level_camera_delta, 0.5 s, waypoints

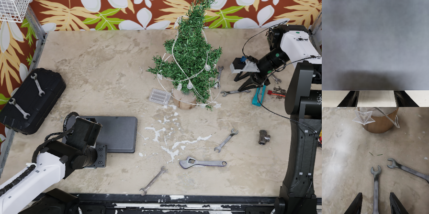R 242 803 557, -63 77 -10, -15 1 99, 40. L -245 833 313, 2 93 38, 100 0 -5, 49. Camera 853, -4 86 51, 100 4 0

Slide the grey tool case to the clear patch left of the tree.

R500500500500500500499 L500495497456502503496
